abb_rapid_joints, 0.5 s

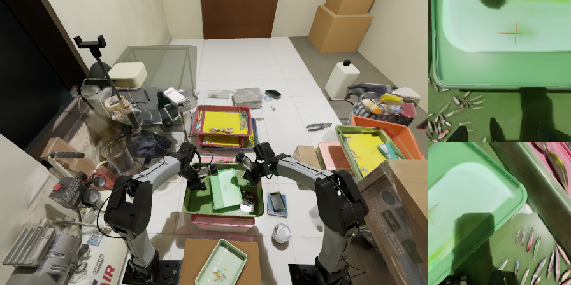R joints 25 113 76 -29 -21 -25, 381 -64 258, 20 48 -85, 83 -54 -11, 0. L joints -17 105 72 -44 24 59, 341 135 272, 8 -45 -89, -98 -19 1, 61. Camera -69 48 1041, 65 4 -76, 3 -100 -3
T_ROB_R: MoveAbsJ [25.2,112.5,76.3,-29.5,-20.5,-25.4], vmax, fine, tool0;
T_ROB_R: g_MoveTo 0.0;
T_ROB_L: MoveAbsJ [-17.2,104.7,71.8,-44.1,23.8,59.2], vmax, fine, tool0;
T_ROB_L: g_MoveTo 61.0;

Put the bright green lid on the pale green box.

T_ROB_R: MoveAbsJ [25.5,111.1,75.6,-29.1,-21.2,-25.8], vmax, fine, tool0;
T_ROB_L: MoveAbsJ [-17.3,105.2,71.9,-43.4,24.9,59.7], vmax, fine, tool0;
T_ROB_L: g_MoveTo 60.6;
